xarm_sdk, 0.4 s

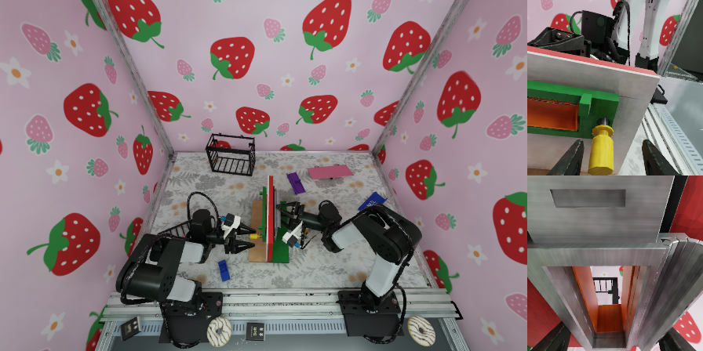R 280 1 158, 30 95 0, 0 0 100, 72. L 181 100 152, -6 -100 -3, -98 6 18, 50. Camera -117 65 878, 62 -1 -78, -1 -100 0
right.set_servo_cartesian([279.8, 1.3, 157.9, 89.8, 0.0, 162.5])
right.set_gripper_position(665)
left.set_servo_cartesian([181.5, 99.5, 152.2, 98.8, -79.3, -12.2])
left.set_gripper_position(463)

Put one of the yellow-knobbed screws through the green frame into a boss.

right.set_servo_cartesian([279.7, 1.3, 158.0, 89.8, 0.0, 162.5])
right.set_gripper_position(285)
left.set_servo_cartesian([202.6, 104.8, 153.2, 101.3, -78.9, -9.3])
left.set_gripper_position(460)
